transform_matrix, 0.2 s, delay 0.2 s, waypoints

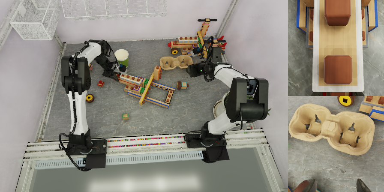R 388 -285 105, 60 28 -75, 33 -94 -8, 55. L 393 145 51, -22 -46 -86, -91 42 1, 31. Camera -163 7 844, 47 -1 -88, -6 -100 -2
right matrix: 0.726 0.331 0.603 0.388 0.198 -0.940 0.279 -0.285 0.659 -0.083 -0.747 0.105; gripper: 0.055
left matrix: -0.357 -0.907 -0.223 0.393 -0.781 0.421 -0.462 0.145 0.513 0.009 -0.858 0.051; gripper: 0.031

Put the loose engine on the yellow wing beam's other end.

right matrix: 0.818 0.091 0.568 0.395 0.036 -0.994 0.108 -0.349 0.574 -0.068 -0.816 0.110; gripper: 0.056
left matrix: -0.351 -0.910 -0.220 0.393 -0.785 0.414 -0.461 0.146 0.511 0.011 -0.860 0.052; gripper: 0.000
